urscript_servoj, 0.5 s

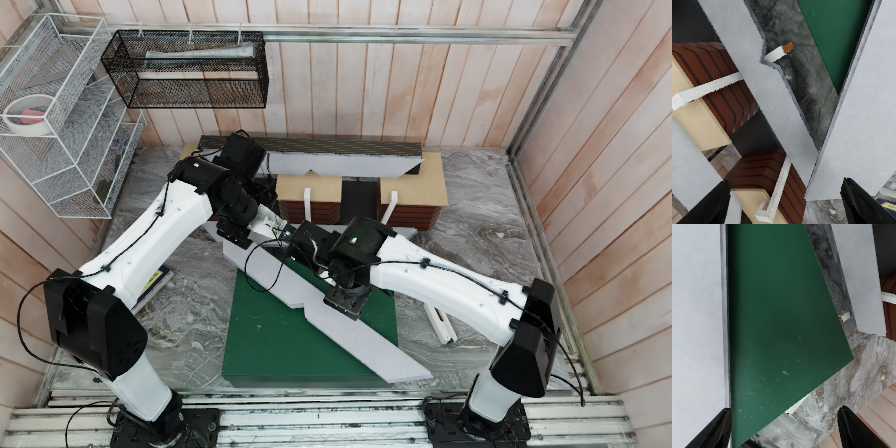R joints 59 97 92 -81 20 -2, 214 -69 192, 31 -12 -94, 80 -50 33, 74. L joints -25 99 95 -65 1 95, 356 131 202, 32 -16 -93, -80 49 -36, 74. Camera -123 -11 898, 56 -2 -83, -2 -100 1
servoj([1.0268, 1.6872, 1.5981, -1.4143, 0.3453, -0.0354]) # right
rq_move(47) # right
servoj([-0.4434, 1.7239, 1.6551, -1.1390, 0.0132, 1.6605]) # left
rq_move(48) # left

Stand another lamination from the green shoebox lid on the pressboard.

servoj([1.0777, 1.5308, 1.4108, -1.4526, 0.0137, 0.1820]) # right
rq_move(48) # right
servoj([-0.5500, 1.8748, 1.7999, -1.5194, 0.0056, 1.7042]) # left
rq_move(49) # left
